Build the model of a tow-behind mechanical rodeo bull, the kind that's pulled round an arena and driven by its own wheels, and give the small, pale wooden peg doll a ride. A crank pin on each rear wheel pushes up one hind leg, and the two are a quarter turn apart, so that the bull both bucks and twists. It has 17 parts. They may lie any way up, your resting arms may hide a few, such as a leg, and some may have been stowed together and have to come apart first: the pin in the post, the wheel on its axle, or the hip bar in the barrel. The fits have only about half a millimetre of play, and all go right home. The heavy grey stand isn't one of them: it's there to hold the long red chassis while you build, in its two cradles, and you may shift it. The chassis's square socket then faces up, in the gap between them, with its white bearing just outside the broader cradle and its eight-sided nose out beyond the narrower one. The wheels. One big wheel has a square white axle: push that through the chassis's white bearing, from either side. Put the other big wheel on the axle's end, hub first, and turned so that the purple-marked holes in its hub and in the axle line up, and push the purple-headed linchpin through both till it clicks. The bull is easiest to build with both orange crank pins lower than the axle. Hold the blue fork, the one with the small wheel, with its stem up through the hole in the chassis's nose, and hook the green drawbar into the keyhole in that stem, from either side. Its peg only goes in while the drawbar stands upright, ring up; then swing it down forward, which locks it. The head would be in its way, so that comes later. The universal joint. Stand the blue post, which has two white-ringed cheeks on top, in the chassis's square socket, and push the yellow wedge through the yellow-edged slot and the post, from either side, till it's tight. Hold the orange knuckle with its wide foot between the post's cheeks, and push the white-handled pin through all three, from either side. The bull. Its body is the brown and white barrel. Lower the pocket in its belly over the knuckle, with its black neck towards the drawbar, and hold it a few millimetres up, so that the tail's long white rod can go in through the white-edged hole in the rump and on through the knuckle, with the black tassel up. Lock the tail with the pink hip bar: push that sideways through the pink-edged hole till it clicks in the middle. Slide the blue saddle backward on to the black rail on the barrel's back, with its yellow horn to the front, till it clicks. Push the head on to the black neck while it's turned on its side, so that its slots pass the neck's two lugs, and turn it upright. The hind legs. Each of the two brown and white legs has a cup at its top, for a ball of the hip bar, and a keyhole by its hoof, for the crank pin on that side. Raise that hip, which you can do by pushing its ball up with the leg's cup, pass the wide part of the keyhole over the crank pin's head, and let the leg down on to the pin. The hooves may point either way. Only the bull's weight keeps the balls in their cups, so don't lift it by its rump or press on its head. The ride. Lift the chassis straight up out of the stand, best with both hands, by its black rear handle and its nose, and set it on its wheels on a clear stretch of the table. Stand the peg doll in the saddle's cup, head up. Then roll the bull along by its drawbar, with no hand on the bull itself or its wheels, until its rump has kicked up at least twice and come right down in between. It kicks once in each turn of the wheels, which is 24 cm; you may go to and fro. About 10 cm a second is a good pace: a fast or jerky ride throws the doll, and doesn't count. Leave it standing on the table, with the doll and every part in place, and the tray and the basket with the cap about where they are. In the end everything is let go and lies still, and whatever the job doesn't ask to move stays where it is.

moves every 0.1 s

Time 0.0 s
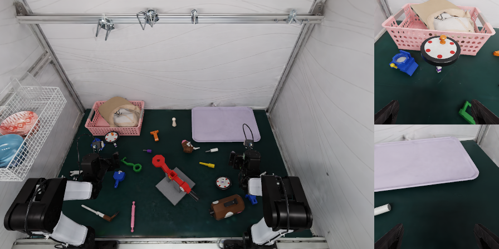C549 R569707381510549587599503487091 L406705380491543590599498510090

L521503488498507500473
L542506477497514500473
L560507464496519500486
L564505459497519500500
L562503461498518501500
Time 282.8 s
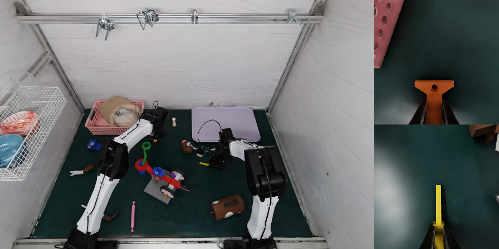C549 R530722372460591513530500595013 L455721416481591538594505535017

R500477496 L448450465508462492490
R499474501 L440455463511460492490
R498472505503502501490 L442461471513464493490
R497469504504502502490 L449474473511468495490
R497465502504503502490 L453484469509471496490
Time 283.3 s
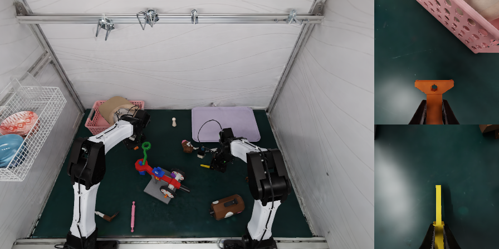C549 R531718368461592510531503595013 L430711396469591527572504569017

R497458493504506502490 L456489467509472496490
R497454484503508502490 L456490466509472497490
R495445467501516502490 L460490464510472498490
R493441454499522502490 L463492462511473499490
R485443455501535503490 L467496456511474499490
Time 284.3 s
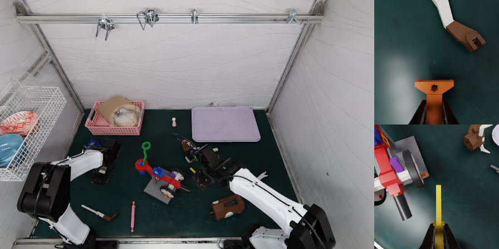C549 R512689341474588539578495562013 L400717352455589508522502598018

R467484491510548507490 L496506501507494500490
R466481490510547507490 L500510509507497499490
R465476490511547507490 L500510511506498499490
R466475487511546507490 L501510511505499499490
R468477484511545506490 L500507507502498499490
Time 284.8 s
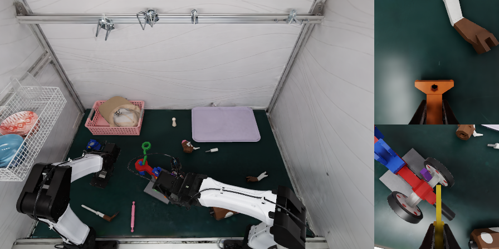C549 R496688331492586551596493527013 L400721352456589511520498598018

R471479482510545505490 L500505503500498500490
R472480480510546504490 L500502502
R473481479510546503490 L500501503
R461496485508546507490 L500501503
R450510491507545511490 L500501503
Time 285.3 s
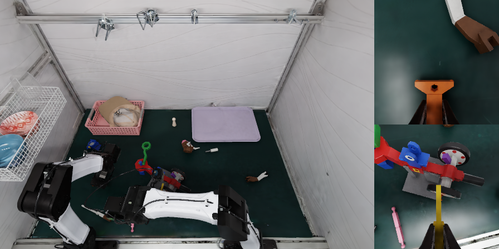C549 R473685320515583554597500474013 L400722352455589510520499598018

R454531513505533507490 L500501503
R464547529502520501490 L500501503
R485539532500509496490 L500500503
R494524532500503496490 L500499504
R497508524 L500498504
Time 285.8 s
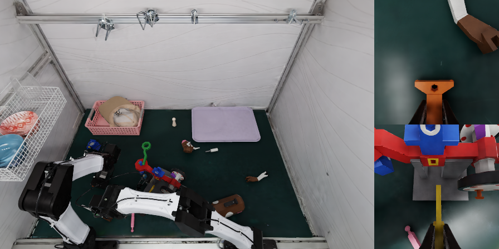C549 R461702328526582551589500454013 L399722352455589509519499598018

R495501518502500502490 L500498504
R496501516 L500498503
R498502517 L500498502
R502502518
R504502518
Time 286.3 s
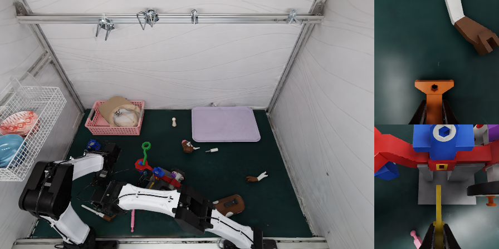C549 R460703331524583551589503454013 L400722352455589510518498598018

R505500514501501497490
R504498510
R503497508
R503497508
R503497508
R503497508
R503497507
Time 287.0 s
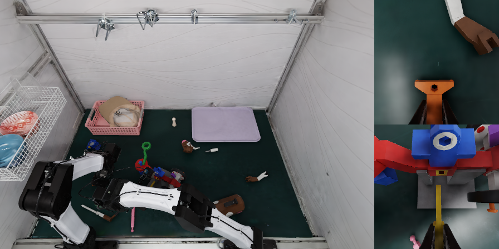C549 R461703333525583551588502453013 L400722352455589510518498598018

R503499506
R502500504
hold
hold
hold
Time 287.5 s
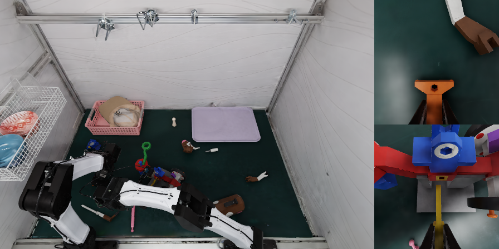C549 R461703334526582551588501453013 L400722352455589510518499598018

hold
hold
R500499501 L500499499500500500516
R500499502500499502490 L501499497499500501516
R501499502 L506485488496499501513
R503499502 L512472481494498501500
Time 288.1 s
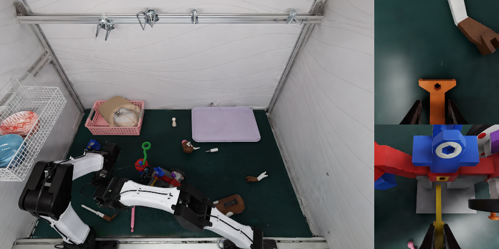C549 R462704334527581551589500454013 L400720351455589507517501598032

R503496501500501502490 L513473490498499501500
R502492500 L511481499502500500500
R501490500501501503490 L506490499496514501500
R501490500501501503490 L506491497489528501500
R501490500501501503490 L505493503487541502512
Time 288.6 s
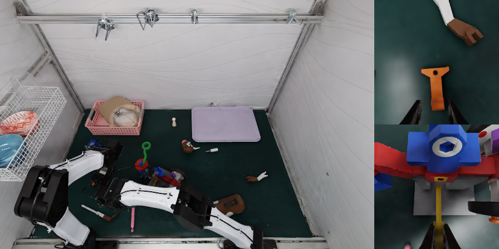C549 R462705334528581551589499454013 L403714351455589509525503597032

R501490500501501503490 L504496509486549503512
R501490500501501503490 L504500506483556503507
R501491500501501503490 L504502502480561504500
R500491500 L505502499480559503500
R500493500 L505501500481556502500
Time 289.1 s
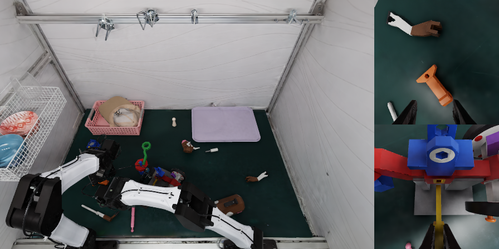C549 R463703334527581552589500454013 L403711352459590518580525555044

R499497500 L506502500481555501500
L507503499481554501500
R499502500 L507503497481555500500
R500502500 L508503495481555500500
R500502500 L508503494481555499500
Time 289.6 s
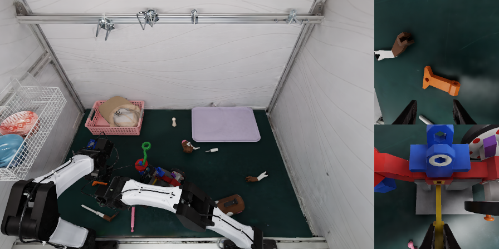C549 R463703334526581552588501453013 L402710352467593519593535492044

L510504493481555499500
L509503494481555499500
L509501496482555499500
L508499498483554498500
L509497501484554498500
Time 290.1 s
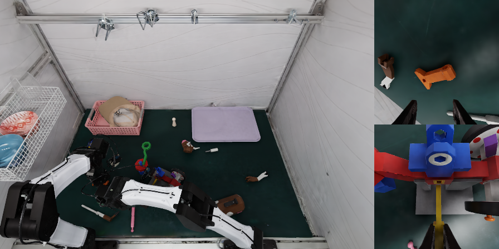C549 R463703334526581552588501453013 L402710349474596513567528432044

L509497502484554498500
L509499501483554498500
L508501499482554498500
L508502498481554498500
L507501498481552498500
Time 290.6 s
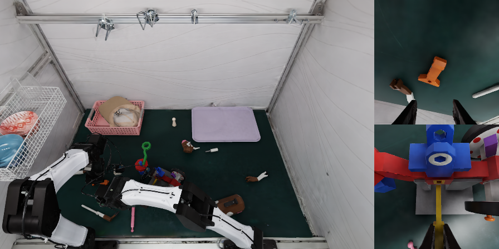C549 R463703334526581552588501453013 L401707350477597508513511401044

L507501498481551498500
L506504502489534498500
L505506505496517497500
L505510506500506496500
L505513508502501496500
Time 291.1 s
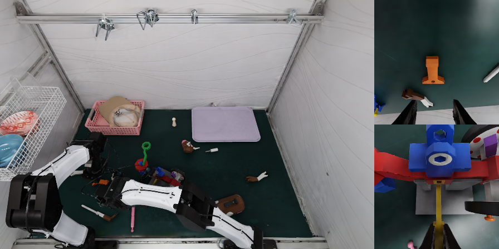C549 R463703334526581552588501453013 L401707351477597505482501402044

L506512505501500496500
L507511499499500496500
L507510497498500496500
L507510496498500496500
L507510496498500496500
L507510496498500496500
L507510496498500496500
L507510496498500496500
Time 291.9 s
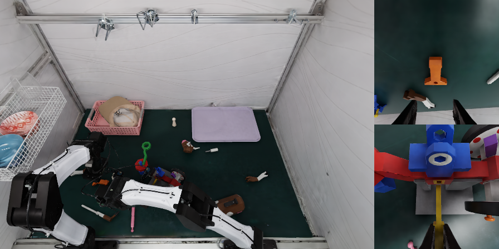C549 R463703334526581552588501453013 L401708352477597505482501402044

L506509497499500496500
L505506500500500497500
L504502501
L502500502
hold
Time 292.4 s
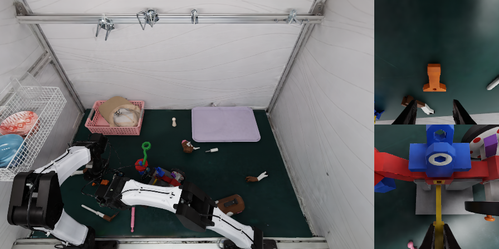C549 R463703334526581552588501453013 L402710351480598504482501402044

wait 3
R500500502
R500500505500499500490
R501500504
R502500503
R501499501
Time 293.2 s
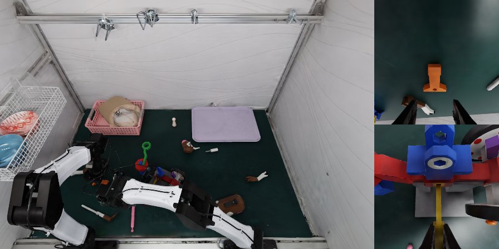C549 R463703335527581552588501453013 L403710352480598504482501402044

R500498501
R500498502
R500498504
R501498503
R502498503
R502498503
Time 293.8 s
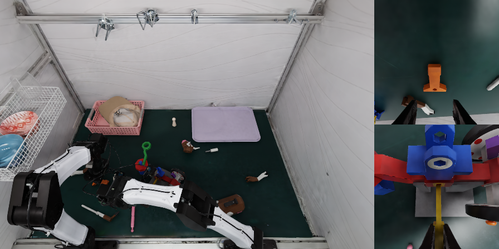C549 R463703335526581552588502453013 L403710352480598504482501402044

R502498503
R502498503
R502498503
R501498503
R501498503
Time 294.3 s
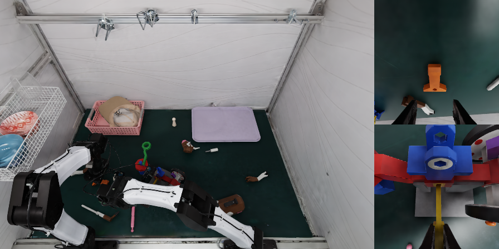C549 R463703335526582552589501454013 L403710352480598504482501402044

R501498503
R501498502
R501498502
R501498502
R501498502
R501498502
R501498502
R501499502
R500499502
R500499502
R500499502
R500499502
R500499502
R500499502
R501498500500501499490
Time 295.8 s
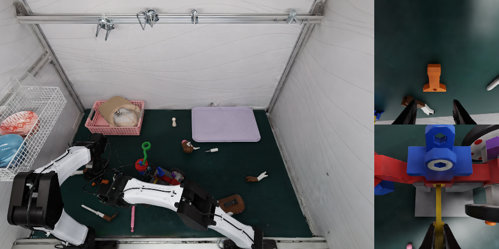C549 R463703335525582551589501454013 L403710351480598504482501402044

R502498498
R501498497
R497500490
R494501485498497501490
R493501485498497501490
R494501487498498501490
R495501489
R496501490
R496501490
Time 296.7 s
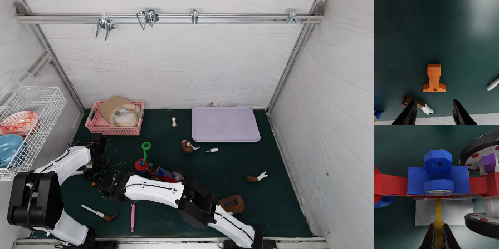C549 R465702339527581552588502452013 L403710351480598504482501402044

R496501490
R496501489
R495501488498498500490
R495501488498498500490
R497501490
R497501490
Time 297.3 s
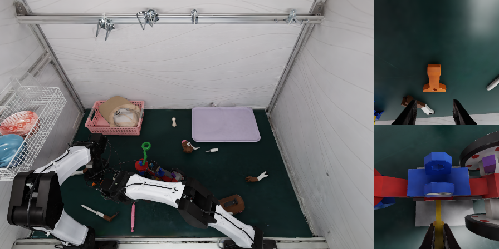C549 R465702339527581552588502452013 L403710351480598504482501402044

R497501492
R498501494
R500501498
hold
hold
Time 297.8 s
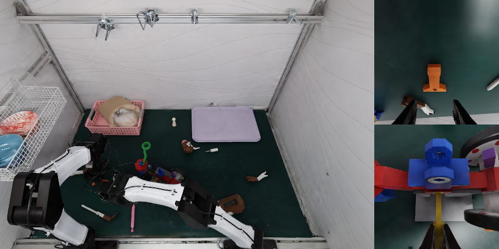C549 R465702337527581552588501453013 L403710351480598504482501402044

R500501500497499501490
R499501501495498501490
R501500506496498501490
R502499512498498502490
R505497519
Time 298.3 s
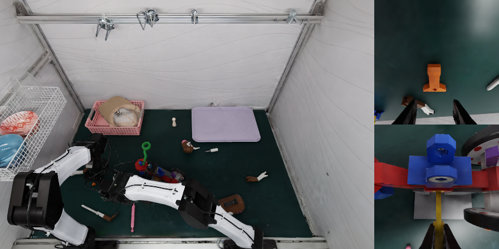C549 R465702337526583550589499455013 L403710351480598504482501402044

R506497523502499502490
R506499520
R505500517502499500490
R504499515
R504499515
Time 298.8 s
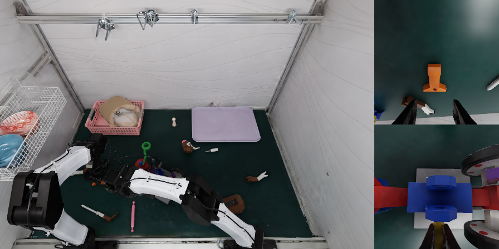C549 R467702342525584548589499455013 L403710351480598504482501402044

R505499513503500500490
R505499510
R504500509503501500490
R504500509
R504499509
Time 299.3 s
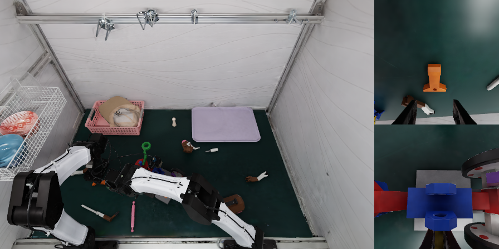C549 R468702343525584548589500454013 L403710351480598504482501402044

R504499508
R504500508
R503500508
R502499506
R502499505
R502499504
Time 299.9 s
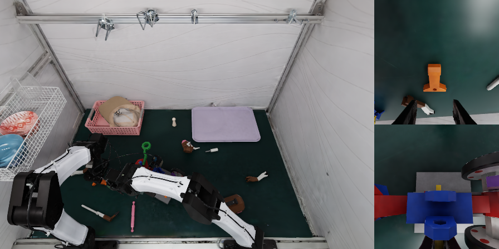C549 R468702344525584549589500454013 L403710351480598504482501402044

R502499504
R502499504
R501499504
R501499504
R501499504
R501500504
R501499504
R501499503
R501500503
R501500503
R501500503
R501500503
R501500502
R501500502
R501500502
R501500502
R501500502
R501500502
R501500502
R501500502
R504497504502500498490
R508495507503501497490
R509495509504501496490
R510494511505501496490
R510493512505501496490
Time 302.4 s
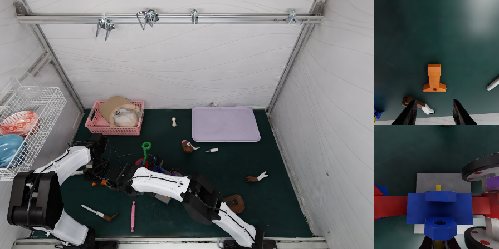C549 R468702344525583550589501454013 L403710351480598504482501402044

R510493513505501496490
R509494511504501497490
R509494509503501497490
R508494508503501497490
R508494507503501497490
R503496503501500499490
R499498498500500501490
R498499496499499501490
R496500494498499501490
R497499495
R498498496499499500490
R499498496
R498498496
R498498495
R498498495
R498498496
R498498496
R499498496
R499498496
R499498496
R499498496
R499498496
R499498496
R499498496
R499499496
R499499497
R499499497
R499499497
R499499497
R500499498
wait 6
R500500499500500500515
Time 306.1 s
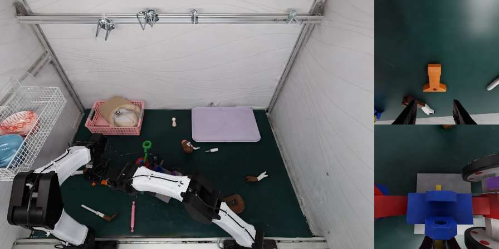C549 R468701345525583550589501454013 L403710351480598504482501402044

R500500499500500500515
R500500499500500500513
R495506497497500503500
R493508496497500504500
R492509496497500505500
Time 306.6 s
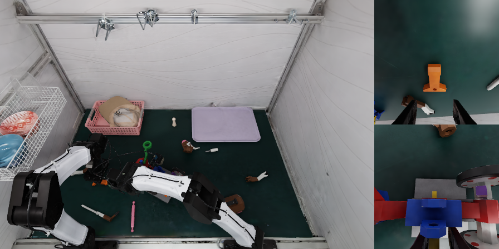C549 R470699346528580552589498454027 L403710351480598504482501402044

R497495486496502501500
R503481476496503497500
R498480479497502499500
R493490487498501501500
R501500494497501499500
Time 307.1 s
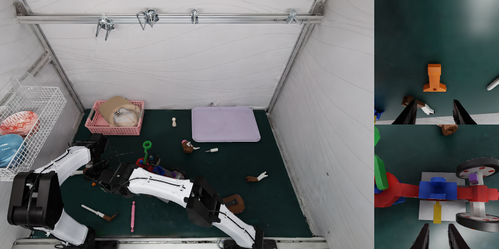C549 R467692340524582552590502456027 L403710351480598504482501402044

R507501497496502498500
R511495497497503498500
R513488496497504499500
R520479499497504500514
R525472501497505503514
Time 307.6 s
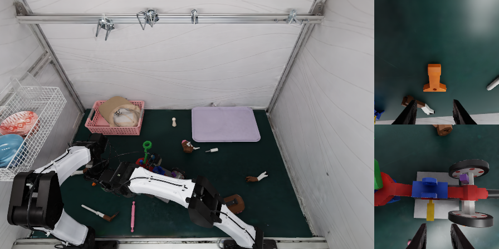C549 R470688339525583550589500455036 L403710351480598504482501402044

R537466505496506507508
R547468507494507508500
R553478515491509511500
R552487523489510515500
R549504534487512517500
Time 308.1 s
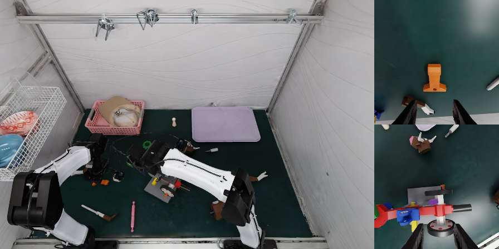C549 R492674345519589542582509443040 L403710351480598504482501402044

R543515542486512519500
R539522543485512519500
R538524542484511518500
R539522538484511519500
R541519536484511519500
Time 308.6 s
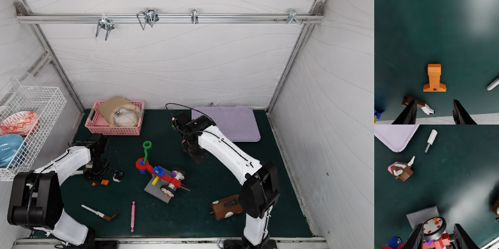C549 R515678362507597523563514424040 L403710351480598504482501402044

R543518533484511519500
R544518532483512518500
R540522534482513518500
R536526535481514518500
R531533536481514518500
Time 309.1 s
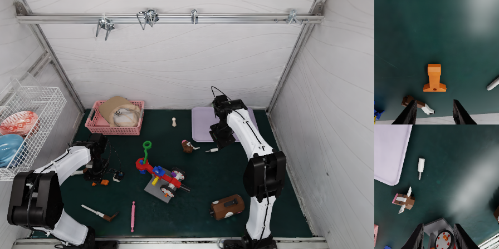C549 R536681376492599509543512410040 L403710351480598504482501402044

R527537538481515519500
R515549544485515518500
R505560548488515516500
R495559537493510510500
R492552530498505505500
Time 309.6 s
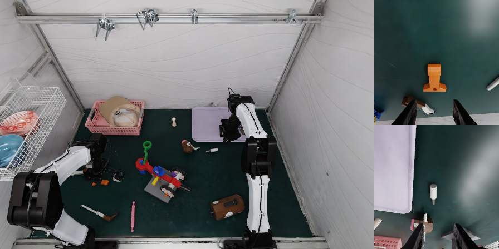C549 R546699395476597498523504403040 L403710351480598504482501402044

R491537517500503503500
R491530510499502503500
R491531503496502503500
R492530500495502502500
R493530499494502502500
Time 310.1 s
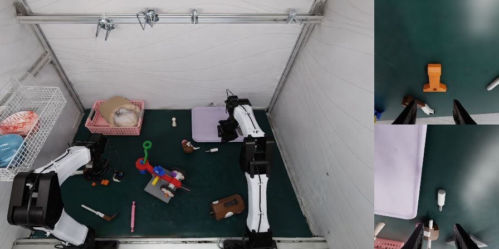C549 R545703398476597502523507403040 L403710351480598504482501402044

R493530498494502502500
R494528497494502502500
R495527495493501502500
R496524496493501503500
R496523497494501503500
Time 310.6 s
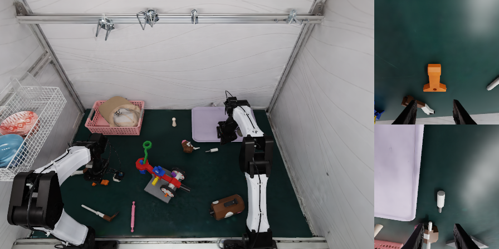C549 R545705398476597501523507403040 L403710351480598504482501402044

R496523497494501502500
R496522497494502502500
R496522497494502502500
R496520497495501502500
R497513498497501502500
R498505499
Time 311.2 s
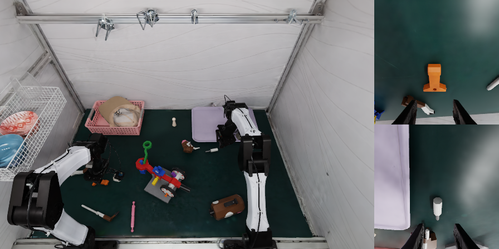C549 R544711397474597496522502402040 L403710351480598504482501402044

hold
R500498501
hold
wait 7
R494507499498499501500 L495509506503501502500
R487515498496499502500 L490517513505502503500
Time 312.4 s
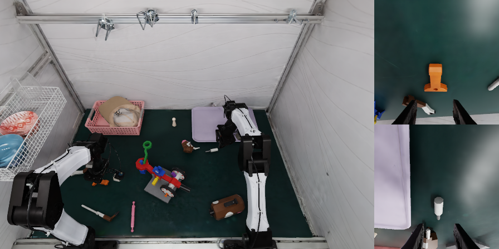C549 R543711397474596496521502402040 L403710352480598505482501402044

R485524502498499501500 L490527512505502502500
R485533507501500500500 L491535508
R490530504501500500500 L494532501500501500500
R495524501500500500500 L496525498498501500500
R498516500499500500500 L497516496498500500500
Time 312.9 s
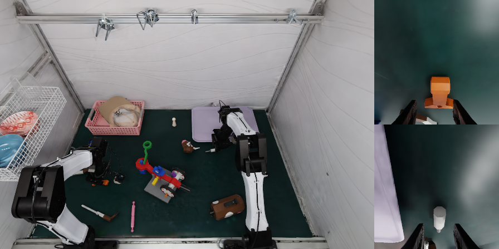C549 R539719396473596494522500403040 L400719354479597508481504402044

R499512499498499500500 L497513493497500500500
R499510498 L498511492497500500500
R499510498 L498509493497500500500
R499508498 L498508494
R499507498 L499508494
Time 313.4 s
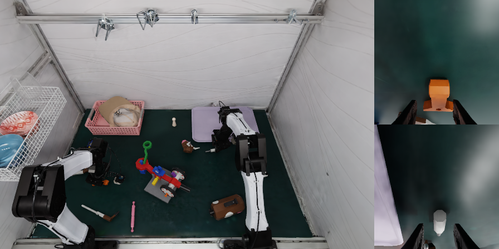C549 R539720396473596494522500403040 L400720354479597507482503402044

R499507498 L499508494
R499507498 L499508494
R499506499 L499507495
R499505499 L499504497
hold
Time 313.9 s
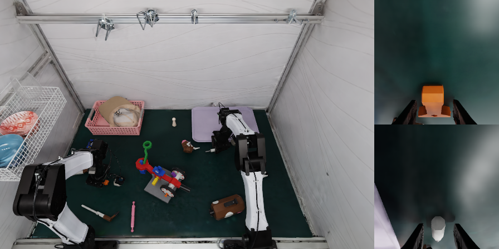C549 R539722396473596492523498403040 L400722352479598505482501402044

R499498501
R499497501
R500497501
R500497501
R500497501
R500498501
R500498501
R500497501
R500498501
R500498501501500500460 L500500500500499500460
R500498501501501500460 L500500500500499500460
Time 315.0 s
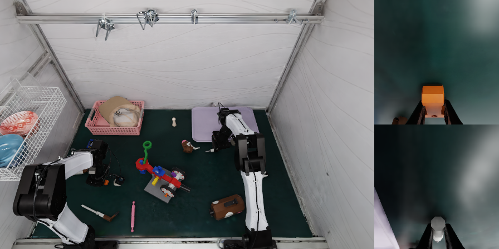C549 R539722396473596492523498403016 L400722352479598505481501402020

R500498501501500500482 L500500500500499500478
R500498501500501500487 L500500500500500500484
R500498501501501500487 L500500500500500500484
R500498501501500500487 L500500500500500500484
R500498501
R500498501
R500498501
R500498501
R500498501
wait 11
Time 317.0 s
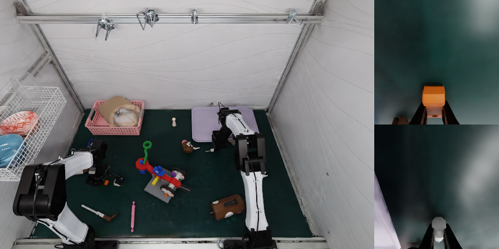C549 R539722396473596493523499403014 L400722352479598505481501402017

hold
hold
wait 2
R494479491499497502490 L506479488496499497490
R488456483499494504490 L512459476492497494490
R456444488518481513490 L534438481500488483490
